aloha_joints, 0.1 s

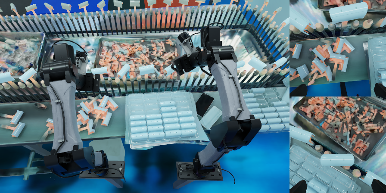R joints 6 94 107 -64 -21 -24, 403 -126 325, 55 42 -73, 61 -80 0, 91. L joints 13 77 98 -83 8 11, 279 273 315, 47 -2 -89, 0 -100 2, 92. Camera -142 28 907, 53 1 -85, 2 -100 0
[0.218, 1.339, 1.708, -1.454, 0.132, 0.190, 1.00, 0.102, 1.633, 1.864, -1.112, -0.358, -0.423, 0.99]

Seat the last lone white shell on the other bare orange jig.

[0.218, 1.339, 1.708, -1.454, 0.132, 0.190, 1.00, 0.089, 1.632, 1.874, -1.129, -0.397, -0.454, 0.99]
